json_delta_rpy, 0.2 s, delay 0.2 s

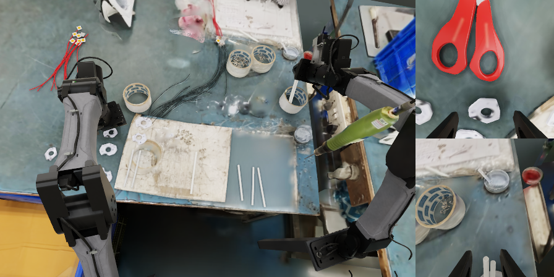R 566 -376 96, 68 -12 -72, -33 -93 -16, 34. L 519 287 29, 13 2 -99, 19 -98 1, 66. Camera 141 162 755, 34 -21 -92, -27 -96 12

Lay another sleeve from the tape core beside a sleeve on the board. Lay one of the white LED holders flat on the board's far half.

{"left": {"position": {"x": -2.6, "y": -0.2, "z": -5.7}, "rotation": {"roll": 0.0, "pitch": 0.9, "yaw": 0.0}, "grip": 0.72}}
